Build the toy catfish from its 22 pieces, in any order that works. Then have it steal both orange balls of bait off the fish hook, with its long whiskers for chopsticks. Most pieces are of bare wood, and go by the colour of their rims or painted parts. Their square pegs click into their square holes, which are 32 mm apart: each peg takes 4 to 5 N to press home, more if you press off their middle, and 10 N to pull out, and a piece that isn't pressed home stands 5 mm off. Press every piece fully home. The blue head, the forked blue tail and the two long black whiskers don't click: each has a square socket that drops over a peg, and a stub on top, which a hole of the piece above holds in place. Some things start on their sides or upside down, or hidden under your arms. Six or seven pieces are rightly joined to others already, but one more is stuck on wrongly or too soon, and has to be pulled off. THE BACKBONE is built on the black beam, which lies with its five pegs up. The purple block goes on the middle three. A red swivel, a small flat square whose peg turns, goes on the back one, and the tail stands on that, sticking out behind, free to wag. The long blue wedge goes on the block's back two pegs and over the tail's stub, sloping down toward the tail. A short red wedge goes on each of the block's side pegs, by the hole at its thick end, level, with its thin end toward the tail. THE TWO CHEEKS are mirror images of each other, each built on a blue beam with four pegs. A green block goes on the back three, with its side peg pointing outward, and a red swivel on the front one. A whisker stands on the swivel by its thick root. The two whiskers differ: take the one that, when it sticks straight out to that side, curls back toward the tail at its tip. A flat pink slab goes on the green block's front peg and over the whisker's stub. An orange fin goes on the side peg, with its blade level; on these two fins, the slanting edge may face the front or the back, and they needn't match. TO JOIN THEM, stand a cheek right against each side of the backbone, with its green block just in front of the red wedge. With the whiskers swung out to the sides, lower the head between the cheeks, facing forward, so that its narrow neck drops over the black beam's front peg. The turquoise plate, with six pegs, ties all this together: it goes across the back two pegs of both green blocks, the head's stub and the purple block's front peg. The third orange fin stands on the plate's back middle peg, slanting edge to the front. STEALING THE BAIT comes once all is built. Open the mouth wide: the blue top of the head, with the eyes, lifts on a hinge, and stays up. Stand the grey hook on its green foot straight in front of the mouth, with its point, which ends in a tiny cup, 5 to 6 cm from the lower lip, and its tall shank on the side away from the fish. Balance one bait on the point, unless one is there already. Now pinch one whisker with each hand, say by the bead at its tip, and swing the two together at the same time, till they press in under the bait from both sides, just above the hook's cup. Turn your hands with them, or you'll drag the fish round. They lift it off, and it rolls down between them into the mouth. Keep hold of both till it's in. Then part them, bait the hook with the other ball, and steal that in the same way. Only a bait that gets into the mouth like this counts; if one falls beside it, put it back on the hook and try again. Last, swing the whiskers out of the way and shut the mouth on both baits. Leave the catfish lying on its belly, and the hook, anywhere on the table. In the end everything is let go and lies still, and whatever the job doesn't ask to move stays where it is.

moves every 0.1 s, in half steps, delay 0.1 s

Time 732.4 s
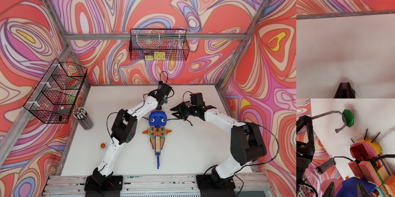C551 R536689377427559534539577450033 L519695411506570571600498494006

L478506505500494504500
L478506505500494504500
L478506505500494504500
L475510507500492504500
L473514507498492502500
L475514507498492500500
L479514507498492496500
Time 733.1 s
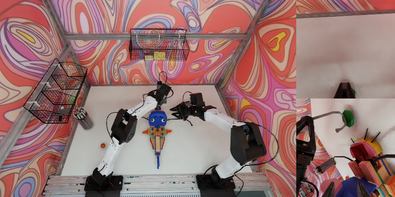C551 R536689377427559534539577450033 L517696411503571571600499497006

L486512504500494498500
L492508501
L496502500
hold
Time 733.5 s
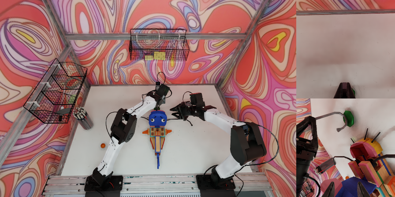C551 R536689377427559534539577450033 L515698412502571570600498499006

L498498500
L496498500
L496498500
hold
L496498500
L496498500
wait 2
L496498500
L496504500
L494510501
L494514501
